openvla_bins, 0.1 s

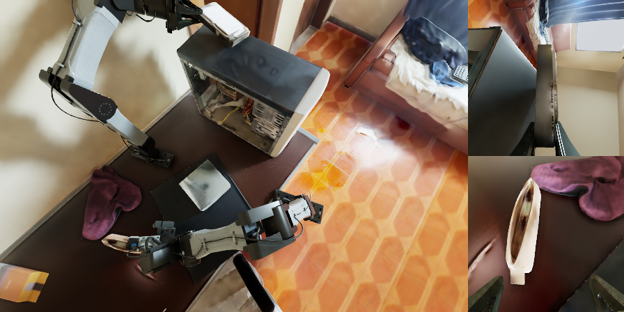R -303 308 623, -77 12 63, 11 -94 32, 91. L -106 -418 498, 93 -6 37, 32 -37 -87, 21. Camera 767, -2 -33 -95

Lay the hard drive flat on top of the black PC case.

125 131 129 128 128 129 255 128 128 129 128 127 127 0
